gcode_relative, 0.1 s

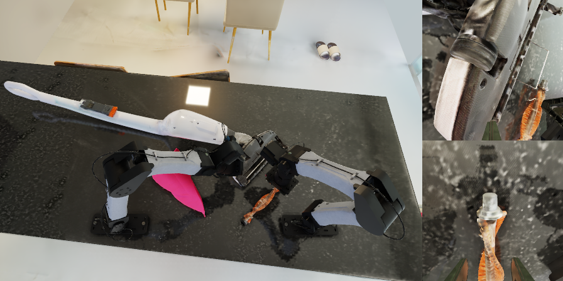R 136 -239 53, -1 -4 -100, -72 -69 3, 42. L 198 -96 81, 25 -59 -77, -20 -81 55, 0. Camera -198 28 989, 50 -1 -87, 0 -100 1

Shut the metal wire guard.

T1 G91 G1 X6.6 Y-4.7 Z-0.5 A2.1 B-3.0 C0.4 S42.4
T2 G91 G1 X0.0 Y0.6 Z-3.7 A-0.2 B0.0 C-0.1 S0.0
